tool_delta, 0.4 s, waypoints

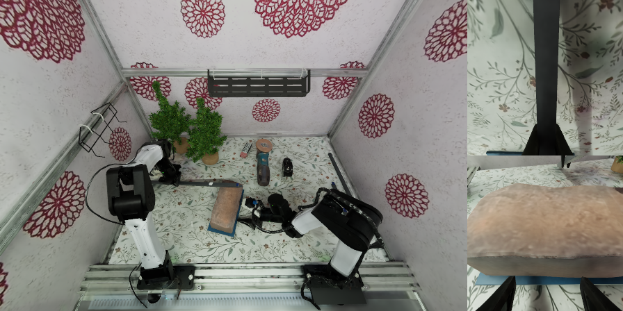R 37 751 287, -89 41 22, 24 1 97, 69. L -278 733 426, 13 99 -5, 24 2 97, 14. Camera 795, 0 77 63, 100 0 0

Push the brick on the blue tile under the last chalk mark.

R506499501501502498501 L501501498499502500486
